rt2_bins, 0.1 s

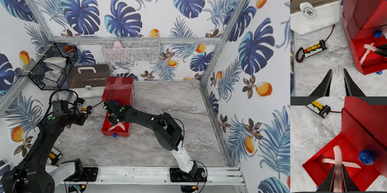R 313 141 106, 38 40 -83, 72 -70 -1, 17. L 295 310 162, 61 -17 -77, -28 -96 0, 29. Camera -120 -64 872, 63 0 -78, 0 -100 0

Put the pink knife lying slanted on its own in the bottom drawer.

0 129 130 127 128 128 128 255 128 128 128 128 128 128 173
